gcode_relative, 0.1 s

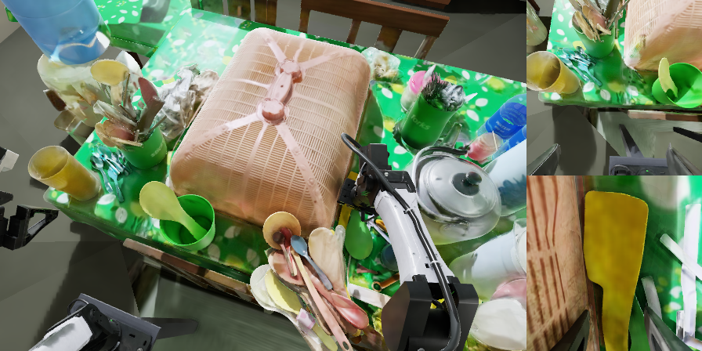R 519 -149 30, 24 6 -97, -2 -100 -7, 48. L 178 423 314, 56 -1 -83, 0 -100 1, 92. Camera 153 -18 768, 43 16 -89, 34 -94 0

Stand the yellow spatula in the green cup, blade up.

T1 G91 G1 X0.5 Y0.1 Z-2.8 A-0.2 B0.5 C0.2 S47.3
T2 G91 G1 X0.0 Y0.0 Z0.0 A0.0 B0.0 C0.0 S91.8
